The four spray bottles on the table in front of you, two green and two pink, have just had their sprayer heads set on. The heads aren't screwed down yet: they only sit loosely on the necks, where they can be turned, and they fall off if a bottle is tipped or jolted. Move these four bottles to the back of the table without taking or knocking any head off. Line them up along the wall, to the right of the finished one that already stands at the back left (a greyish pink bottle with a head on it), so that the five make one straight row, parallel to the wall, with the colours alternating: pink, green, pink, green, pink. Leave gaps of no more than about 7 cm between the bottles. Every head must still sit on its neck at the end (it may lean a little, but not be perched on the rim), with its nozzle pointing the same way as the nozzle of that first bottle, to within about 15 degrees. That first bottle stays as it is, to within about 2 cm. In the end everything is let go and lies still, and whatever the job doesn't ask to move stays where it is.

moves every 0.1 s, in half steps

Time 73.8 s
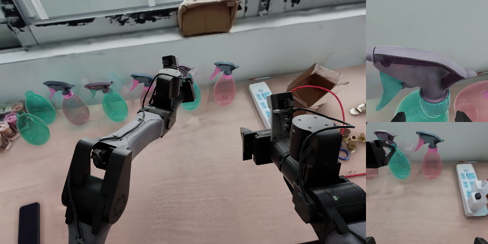C552 R540620337486544589599500516091 L495646404526535590594469485049

L509496511506500499500
L509494509
L507490507506500499500
L507488507506502497500
L505488507506502497500
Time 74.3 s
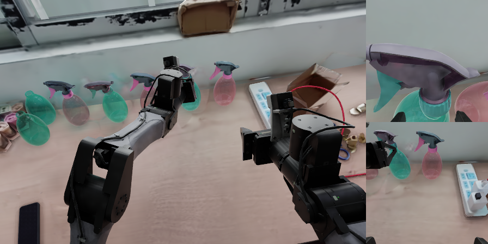C552 R540620337486544589599500516091 L495647405525535590594470485049

L505488507506502497500
L505488507506502499500
L505488507
L505488505
L504490503
L504496501
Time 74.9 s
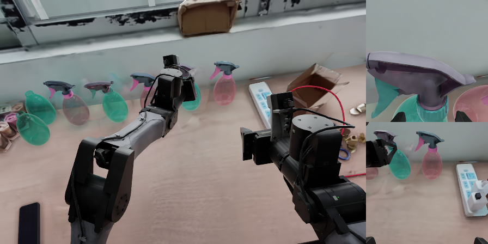C552 R540620337486544589599500516091 L496646406526533591594469485049

hold
hold
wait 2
L502502502500500500500
L503502505502498500500
L503502508504496501500
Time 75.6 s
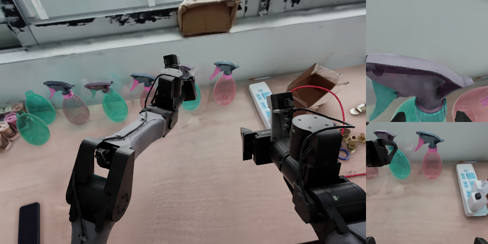C552 R540620337486544589599500516091 L496646406526532591594469484049

L503502510506492501500
L500502514508490501500
L496500516510488501500
L494498515510486501500
L492496515510486501500
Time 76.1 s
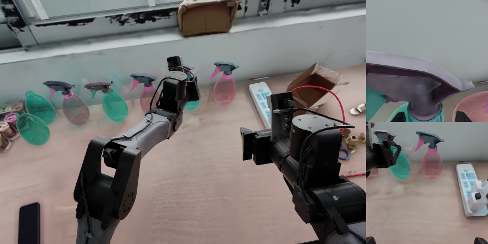C552 R540620337486544589599500516091 L498647408523528593594470486049

L490494513510488501500
L490492511508488501500
L489494509506490501500
L489494507504492501500
L491496505504494503500
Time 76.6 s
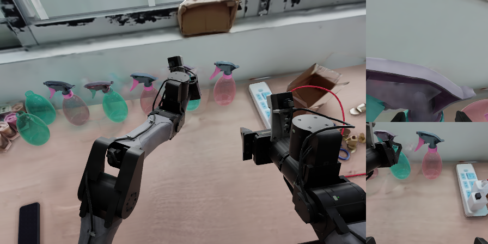C552 R540620337486544589599500516091 L498647410520525595595470488049

L492498503502494502500
L492498503
L494500501
L496500501
hold
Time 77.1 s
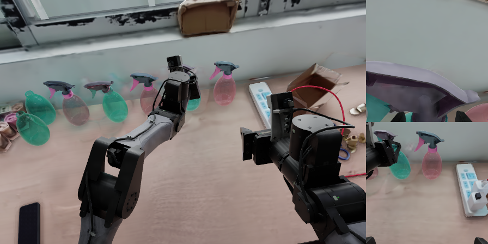C552 R540620337486544589599500516091 L497646410518524595595471490049

hold
hold
hold
L500502498500502502493
L500502498500502502493
L500502498500500500489
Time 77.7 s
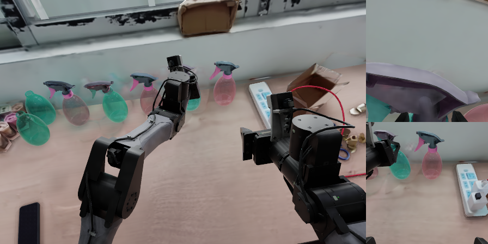C552 R540620337486544589599500516091 L497646410517524595595471490040

L500502498500500500492
L500502498500500500489
L500502500500500500493
L500502498500500500495
L500502500500500500495
L500504498500498502495
L500502498501496504505
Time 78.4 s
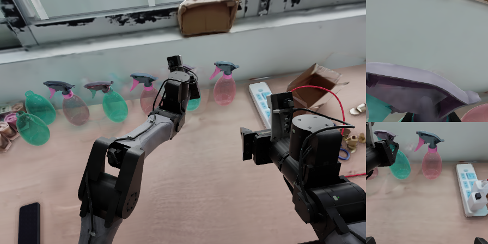C552 R540620337486544589599500516091 L497646410517524596595472490032

L500502498505492507500
L500504498509488509500
L498506500513486512500
L494510499512484516500
L490510499514482518500
